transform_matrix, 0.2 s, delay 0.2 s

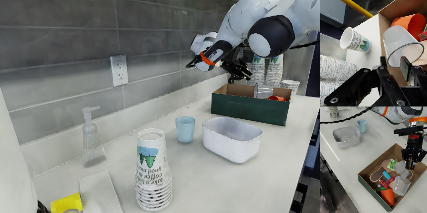R 603 -451 177, -52 -67 -53, -18 69 -70, 24. Camera 84 534 373, 75 -58 -32, -62 -79 -4
matrix: -0.837 -0.183 -0.515 0.603 0.263 0.692 -0.673 -0.451 0.480 -0.698 -0.531 0.177; gripper: 0.024

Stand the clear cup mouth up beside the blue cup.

matrix: -0.821 -0.231 -0.523 0.613 0.264 0.658 -0.705 -0.458 0.507 -0.717 -0.479 0.176
